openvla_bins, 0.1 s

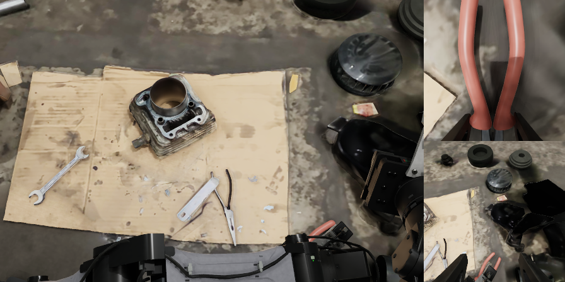R 256 30 556, 18 -38 91, 97 22 -10, 61. L 170 248 812, 17 23 96, 63 72 -29, 50. Camera 868, 0 -41 -91

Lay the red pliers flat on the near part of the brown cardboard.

128 128 128 128 128 128 167 127 129 129 128 127 128 22
